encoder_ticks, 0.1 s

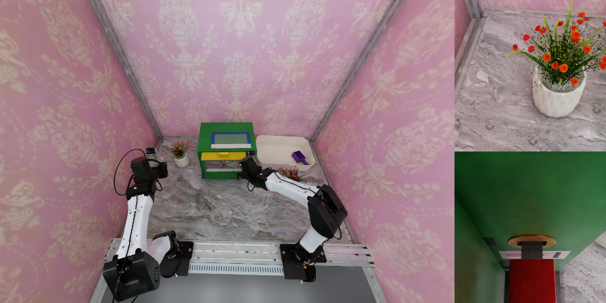R joints 42 98 68 -20 28 29, 384 -74 139, 73 1 -69, 3 -100 2, 23. L joints 17 58 49 -22 8 5, 333 385 238, 84 11 -52, 14 -99 0, 50. Camera -100 40 889, 63 2 -78, 2 -100 0
2521,3161,2816,1824,2372,2376,23,2244,2711,2604,1801,2136,2102,50

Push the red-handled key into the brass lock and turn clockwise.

2491,3138,2767,1905,2299,2403,0,2180,2680,2563,1815,2098,2081,50
